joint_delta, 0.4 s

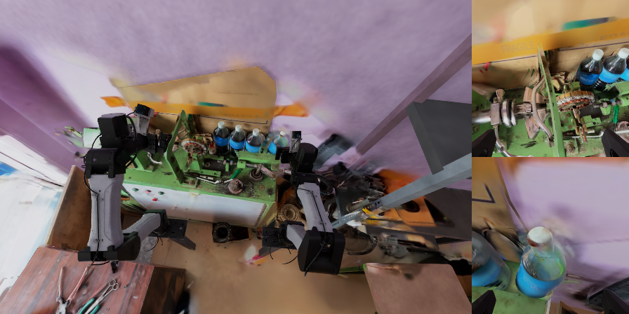R joints 0 62 40 -4 -8 -4, 363 -261 295, 89 13 -44, 14 -99 0, 95. L joints 6 58 87 -65 16 11, 261 258 457, 79 -20 -58, -24 -97 1, 95. Camera -149 -46 1033, 51 2 -86, 8 -100 2

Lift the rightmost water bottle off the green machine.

R512517467624494511500 L420479481543439446500
